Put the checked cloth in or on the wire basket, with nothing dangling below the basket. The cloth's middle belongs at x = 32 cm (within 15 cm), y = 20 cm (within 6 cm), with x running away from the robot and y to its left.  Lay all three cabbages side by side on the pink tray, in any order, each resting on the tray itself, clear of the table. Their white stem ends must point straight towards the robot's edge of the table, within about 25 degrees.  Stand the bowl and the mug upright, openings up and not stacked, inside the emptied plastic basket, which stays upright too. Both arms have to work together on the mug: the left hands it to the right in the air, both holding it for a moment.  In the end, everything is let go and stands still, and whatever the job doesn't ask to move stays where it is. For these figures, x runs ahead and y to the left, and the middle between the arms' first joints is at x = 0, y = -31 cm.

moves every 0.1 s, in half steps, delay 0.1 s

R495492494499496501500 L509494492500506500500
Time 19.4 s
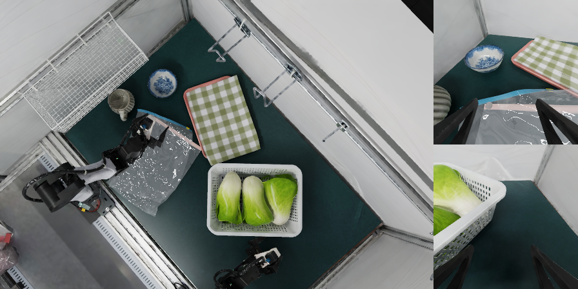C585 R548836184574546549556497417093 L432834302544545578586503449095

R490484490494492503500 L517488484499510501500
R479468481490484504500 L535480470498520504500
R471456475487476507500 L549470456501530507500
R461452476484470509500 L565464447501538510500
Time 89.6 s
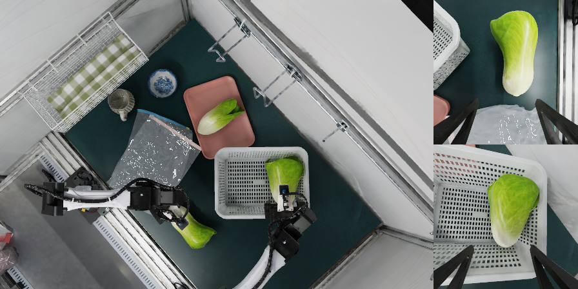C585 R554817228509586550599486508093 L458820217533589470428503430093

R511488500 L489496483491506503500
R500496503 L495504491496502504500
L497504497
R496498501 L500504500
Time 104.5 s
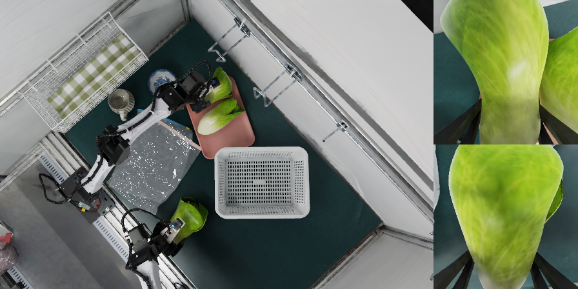C585 R456840195547583529572483433080 L478839330541588525548502412074

R523504498496506498490
R523506498496506498490
R521504499496506498490
R521506499496506498490
R523506498496506498490
R510502499499504499514 L499498501500500500520
R499498499500500500514 L500496503501500499520
R499498499500500500513 L500496503501500499518
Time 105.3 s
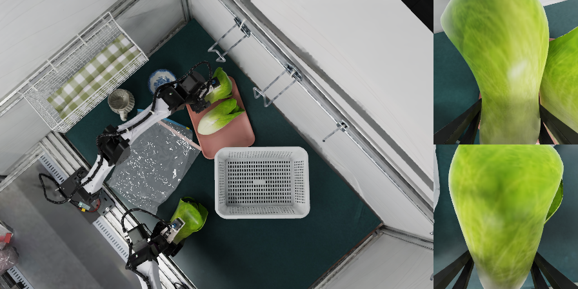C585 R455841195547583529572482433087 L478839330541588524548502412084

R503490497 L500496503
R506484497
R506484497
R499468493507498504500 L492480497
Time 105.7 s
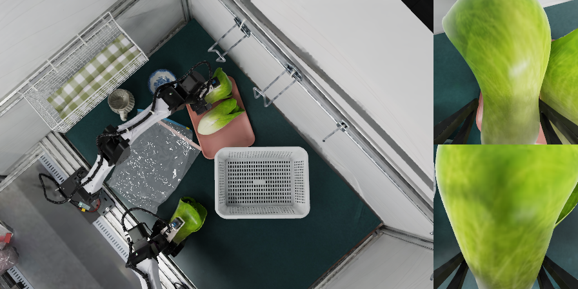C585 R455842195548583528572482433093 L479839330541588525548502412093

R493452490511496509500 L483464491
R479422484522490515500 L471430484
R468394481530486521500 L460390478
R468386483533486521500 L461364471503498497500
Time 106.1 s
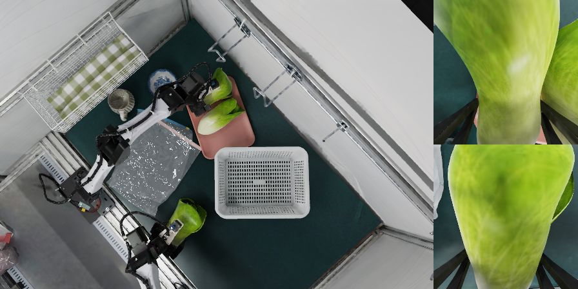C585 R453839193543584534575488435093 L476839328539589523548501412093

R475396485530488521500 L466362464506498497500
R503420492518500516500 L471392443501494501500
R526434495507508513500 L471426426498490507500
R535440500502512511500 L474448414495488510500
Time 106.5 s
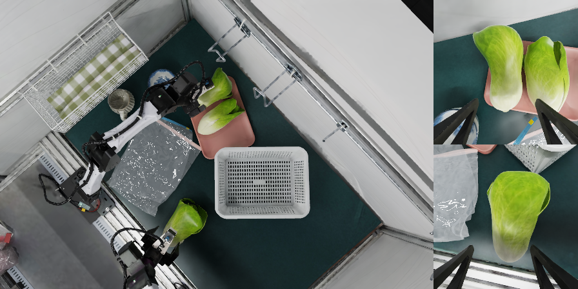C585 R448827192532582548579505439093 L472822324540588525550502413093

R552432509501518513500 L479456407495486510500
R562420516502522517500 L479452410498484507500
R572414518501524518500 L473448413501480507500
R555428509502516514500 L476452440503482503500
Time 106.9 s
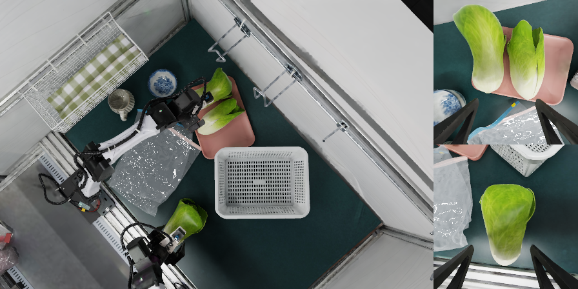C585 R455822194532585542572508431093 L471820309534591523553502415093

R556436505500514511494 L478454441503484503500
R566440506498516510494 L475460436503482503500
R582432514498522513500 L471462420500482506500
R566440512500516508500 L477460434501486501500
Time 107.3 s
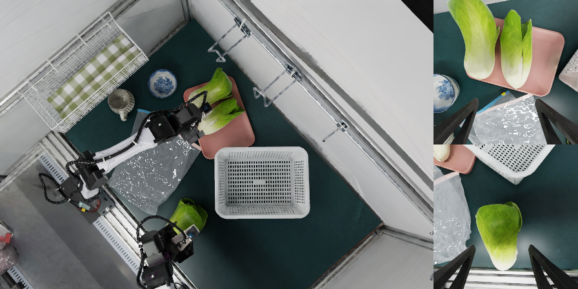C585 R465816197531588537562511422088 L470817298529592525558504418093

R563452506498514507492 L478458436503486500500
R568460505496514507492 L472462435503484500500
R583456512497518508495 L470464424501484501500
R569456509498514507500 L475464438501486501500
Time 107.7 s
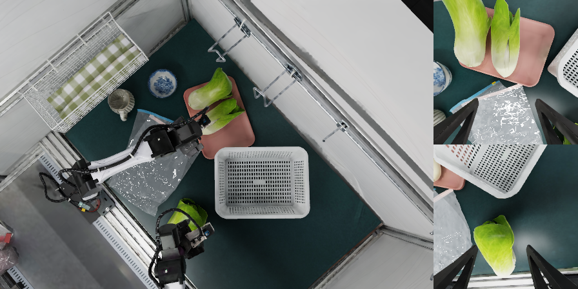C585 R476813201531590532552512415080 L469815286527593525561504421093

R565460508498512507492 L475464436501488499500
R568464505498512507492 L471468434501486499500
R583464510498516507500 L467468424501486501500
R569464504500514506500 L475466438503488500500
